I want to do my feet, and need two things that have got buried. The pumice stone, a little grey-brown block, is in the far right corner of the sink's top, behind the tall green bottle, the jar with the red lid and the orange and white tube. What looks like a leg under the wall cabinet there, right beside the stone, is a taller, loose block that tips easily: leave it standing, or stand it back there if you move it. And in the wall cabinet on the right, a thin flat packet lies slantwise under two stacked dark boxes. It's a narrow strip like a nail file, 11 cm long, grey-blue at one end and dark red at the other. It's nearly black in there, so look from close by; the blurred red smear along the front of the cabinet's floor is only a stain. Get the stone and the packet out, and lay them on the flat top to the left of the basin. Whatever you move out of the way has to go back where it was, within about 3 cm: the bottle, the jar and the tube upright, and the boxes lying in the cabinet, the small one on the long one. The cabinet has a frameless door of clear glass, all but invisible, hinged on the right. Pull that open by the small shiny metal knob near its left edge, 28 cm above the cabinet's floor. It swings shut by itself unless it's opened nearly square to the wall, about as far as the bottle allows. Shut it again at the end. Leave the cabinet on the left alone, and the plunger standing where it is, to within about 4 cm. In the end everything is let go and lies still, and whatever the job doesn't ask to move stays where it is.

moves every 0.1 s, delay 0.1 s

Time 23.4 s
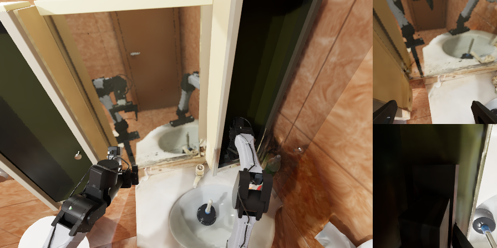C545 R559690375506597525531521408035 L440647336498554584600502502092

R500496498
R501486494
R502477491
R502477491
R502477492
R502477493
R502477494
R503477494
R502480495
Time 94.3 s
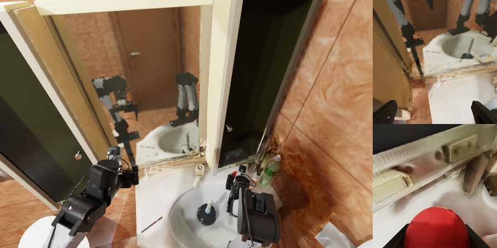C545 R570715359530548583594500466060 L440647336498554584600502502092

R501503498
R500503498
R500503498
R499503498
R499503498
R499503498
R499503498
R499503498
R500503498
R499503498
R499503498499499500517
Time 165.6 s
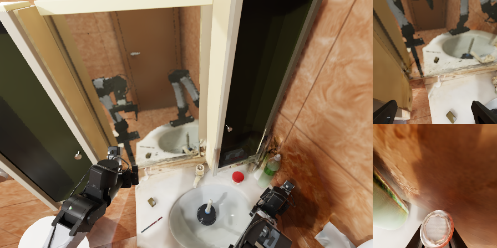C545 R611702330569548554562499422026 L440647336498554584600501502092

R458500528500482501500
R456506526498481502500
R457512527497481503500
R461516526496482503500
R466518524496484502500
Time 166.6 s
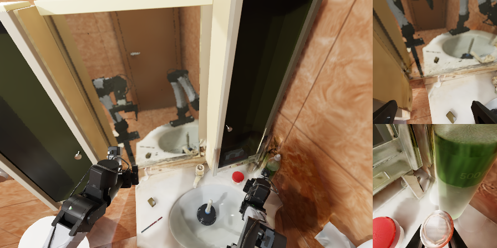C545 R590703346546550574584502446026 L440647336498554584600501502092

R491515510501495499500
R491512509501495498500
R492512507501495498500
R492513504501496498500
R492515502500496499500
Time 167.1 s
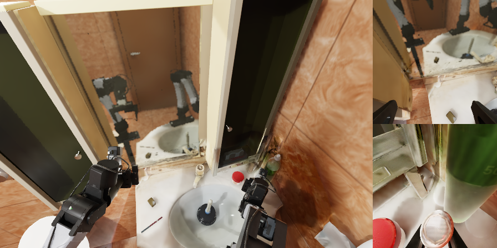C545 R589706349544549575585502448026 L440647336498554584600501502092

R492514501500497499500
R493510502500497499500
R493508501500497499500
R493508501499497499500
R492509500499497499500
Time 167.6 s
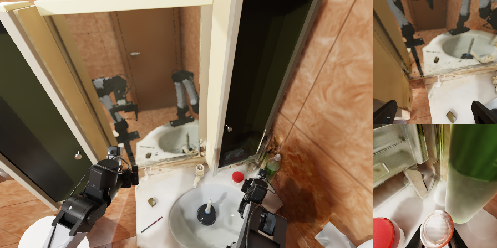C545 R589708349544548576586502449026 L440647336498554584600501502092

R492509500
R493508500
R496504500
hold
hold
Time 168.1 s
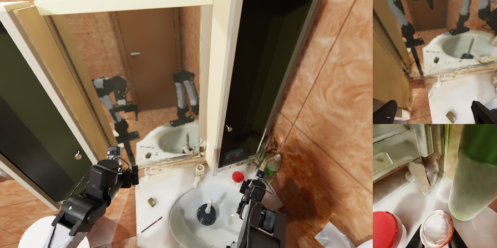C545 R587710349543548576587501451026 L440647336498554584600501502092

hold
hold
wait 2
R500501500500500501506
hold
R500500500500500501514
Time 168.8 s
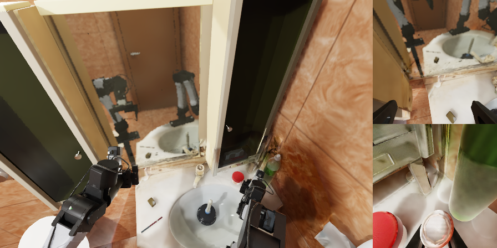C545 R587710349542548577587501451026 L440647336498554584600501502092

hold
R501499499500501500496
R501499499499501500491
R501499499499501500504
R501499499499501500509
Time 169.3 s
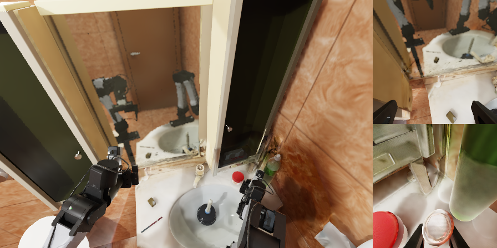C545 R587710349542548577587501451033 L440647336498554584600501502092

R501499499499501500517
R501499499500501500513
R501498500500501500507
R501498500
R501498500
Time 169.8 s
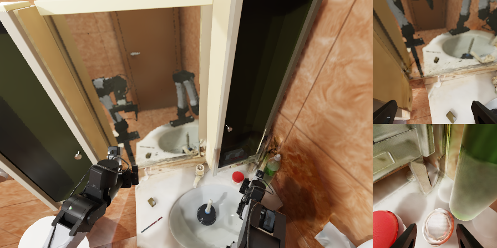C545 R587710349542549576587501451050 L440647336498554584600501502092

R501498501
R497493494
R493489487
R486482477
R480485466
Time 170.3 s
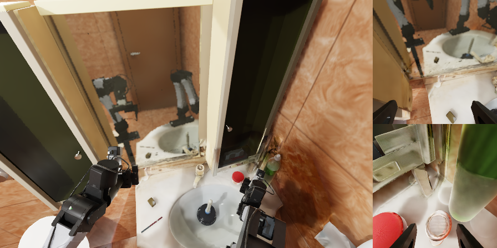C545 R586703347543544579587501451050 L440647336498554584600501502092

R469499472495499502516
R462512482493498503516
R465524489490498505508
R476529493491501504513
R487525498493503502513
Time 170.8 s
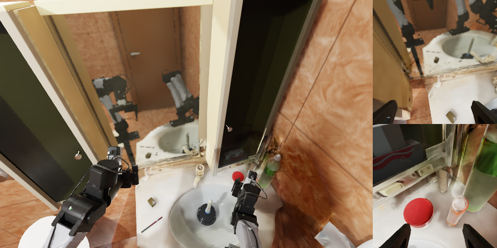C545 R572699343537544582591501458071 L440647336498554584600501502092

R489523502495503501507
R493518503497504501500
R496510504501504500500
R499505504502504499500
R500504504502504499500
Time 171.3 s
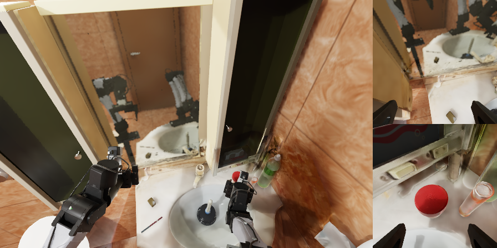C545 R566705344535550579592499460078 L440647336498554584600501502092

R500505504502503499500
R499504505502503499500
R499504505502503499500
R500502504503503499500
R504500502503503500500
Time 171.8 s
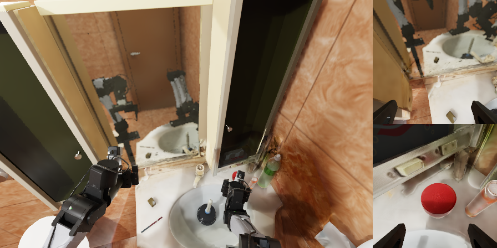C545 R563707346535550579592498461078 L440647336498554584600501502092

R506499501503504500500
R505500500502503500500
R505500500502503500500
R505500500502503500500
R505501499501503500500
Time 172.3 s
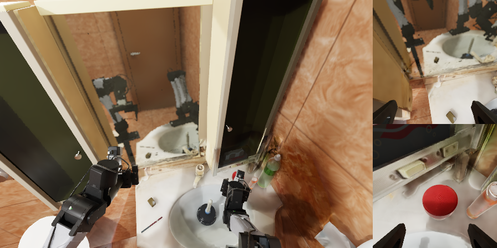C545 R563706347535549580592499460078 L440647336498554584600501502092

R504502499
R502502498
R501503498
R500503498
R500502499
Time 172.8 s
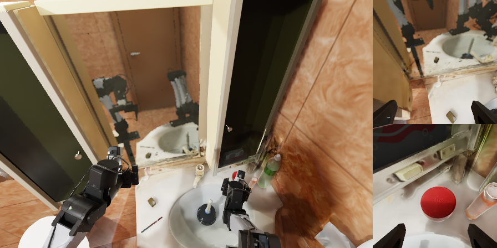C545 R564706346537548580591499459078 L440647336498554584600501502092

hold
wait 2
R503505505500501500500
R506509511500503500500
R511513520500504500500
R515508528503506499500
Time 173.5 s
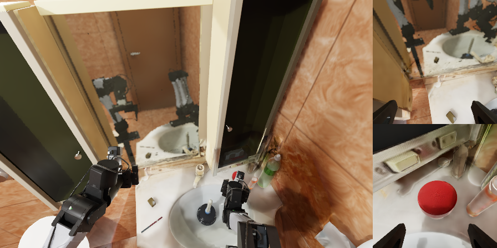C545 R565714346538554576590497457078 L440647336498554584600501502092

R517499535507505498500
R518493536509503498500
R517490531509502498500
R514491527508501498500
R507490522507499499500
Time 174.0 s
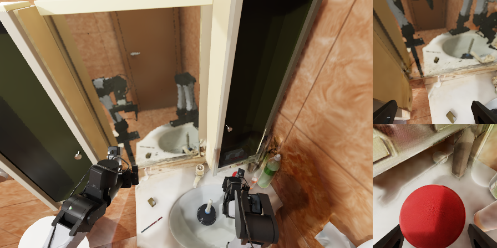C545 R570719355542552574588497452078 L440647336498554584600501502092

R503489516506498499500
R502489513505498499494
R502490512504498499494
R501492511503498499488
R500493510503498499488
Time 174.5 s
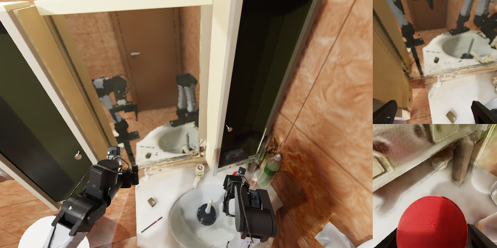C545 R571718357543550575588498452069 L440647336498554584600501502092

R499494508502498499488
R499496505501498500488
R499497503501498500488
R499498502501499500488
R499495502501499499494
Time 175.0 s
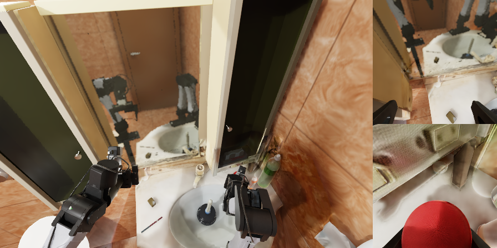C545 R571717358543549576588499452060 L440647336498554584600501502092

R499492502501499499494
R498482501501499499494
R498473500501499500504
R498474501
R498482502
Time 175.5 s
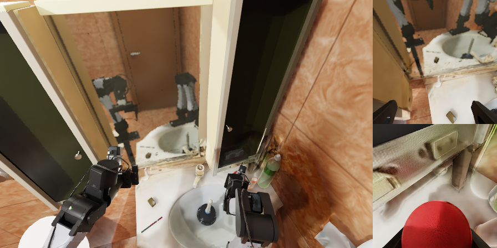C545 R571711358543547577588499452060 L440647336498554584600501502092

R498496499
R498502497497499500500
R498499498
R498497499
R498497500
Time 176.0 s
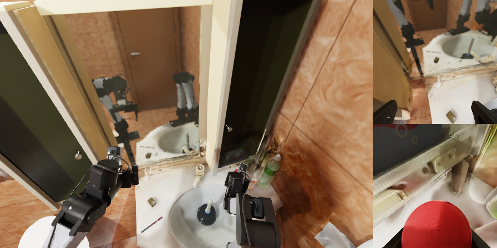C545 R571711358542549576588498452060 L440647336498554584600501502092

R498495500
R499495501
R499497501
hold
hold
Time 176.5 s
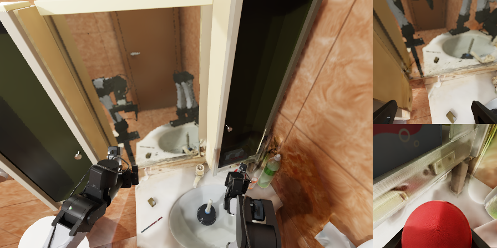C545 R571710358542548577588498452060 L440647336498554584600501502092

hold
R498497489500499500500
R496494478500498500500
R498493464500496500500
R503497454498495501500
R506504455495495501500
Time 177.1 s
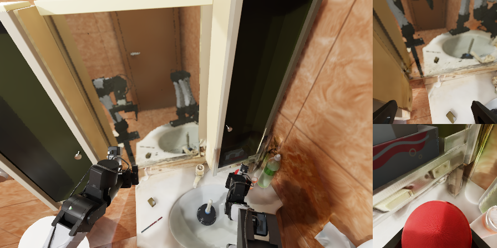C545 R571704351541544580589500455060 L440647336498554584600501502092

R510508459494493502500
R512511462493491502500
R511516466493491503500
R513518474493489503500
R515520481494486504500
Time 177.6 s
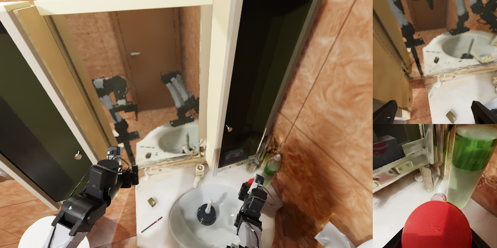C545 R583700337541543580590498455060 L440647336498554584600501502092

R515518486495487504500
R517517498497486503500
R517511510500486501500
R520508515502487500500
R517499513504491497500
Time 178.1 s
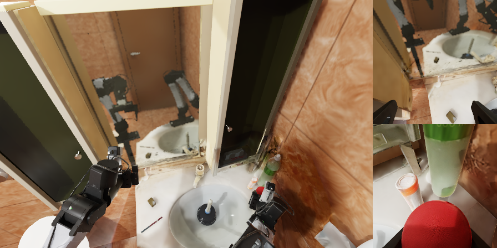C545 R593710332531553579593501463060 L440647336498554584600501502092

R512498513505492496500
R507501512505494496500
R506507509504495497500
R506507507504497498500
R507504507504497497500
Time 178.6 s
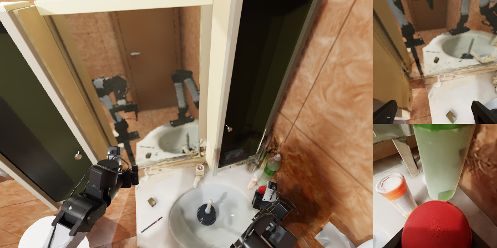C545 R596713335528552581595500468060 L440647336498554584600501502092

R505501506504498498500
R504502505504498498500
R503503504504498498500
R502506504503498499500
R500505503503498499500
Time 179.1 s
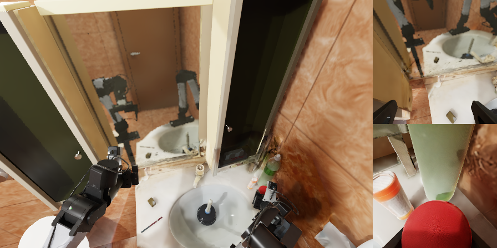C545 R597715336528550582595499468060 L440647336498554584600501502092

R499503502502498499500
R499501502502498500500
R498502501
R497503501
R497503501
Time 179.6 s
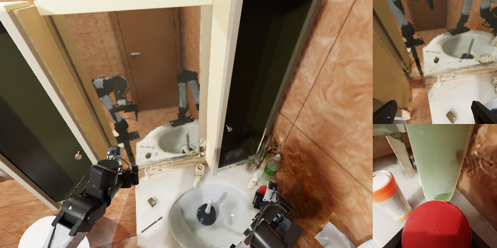C545 R598715336528549582595499468060 L440647336498554584600501502092

R498503500
R498502500
hold
R498501500
R498502499
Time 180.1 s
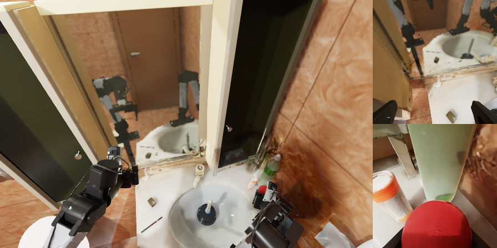C545 R598715337527548583595499470060 L440647336498554584600501502092

R498503499
R498503499
R498503498
R499502499
R498502499
R499502499500500500517
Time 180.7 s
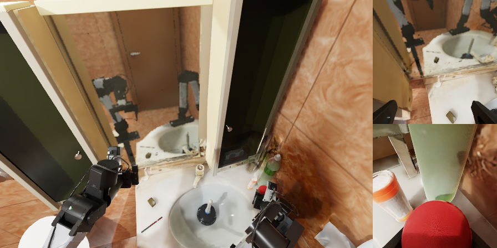C545 R598715337527548583595500470060 L440647336498554584600501502092

R499501499500500500517
R500501499500500500511
R499503498
R498504498
R498504498
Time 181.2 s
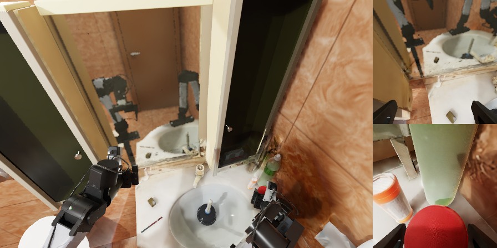C545 R598715337527547584595499470076 L440647336498554584600501502092

R496498491
R494492484
R489483472
R485475466
R477475467498499502500
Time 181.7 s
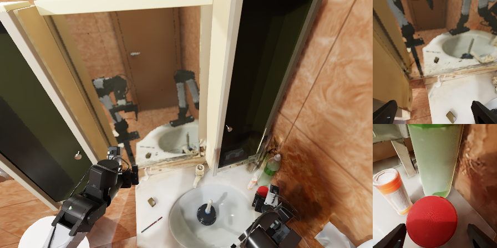C545 R598709330531545584594497467076 L440647336498554584600501502092

R469480470497499505500
R460488477496500508500
R457493480495503511500
R455495483495505512500
R456496484494508513500
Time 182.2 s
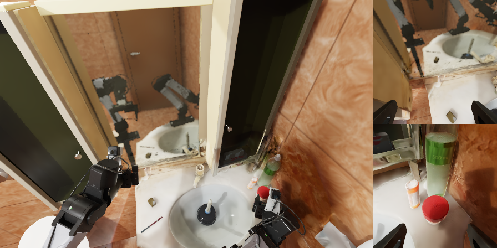C545 R588693321535539585594491466076 L440647336498554584600501502092

R469506486494508513500
R485514487493509513500
R498516489493509512500
R501510492495507508500
R502504494497505505500
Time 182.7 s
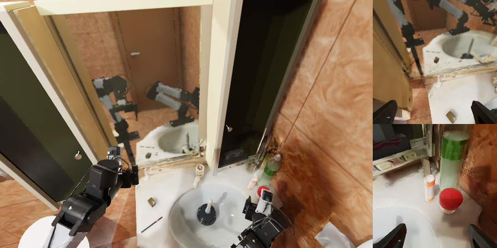C545 R580694319534544583593497463076 L440647336498554584600501502092

R502501495497505503500
R502498497498504502500
R503494498
R502492501
R501494501
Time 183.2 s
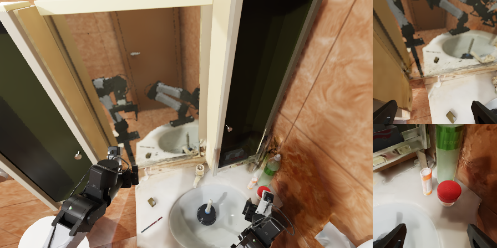C545 R580695317536548580591500459076 L440647336498554584600501502092

R500497501
R499498501
R500498501
R500498501
R500498501
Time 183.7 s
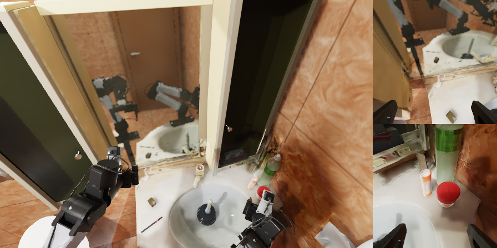C545 R580694317536548580591500459076 L440647336498554584600501502092

R500498501
R500498501
R500498501
R500498501
hold
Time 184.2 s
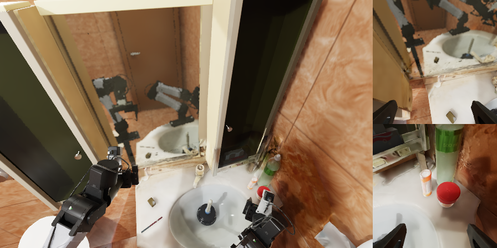C545 R580694317536548580591499459076 L440647336498554584600501502092

hold
hold
hold
hold
hold
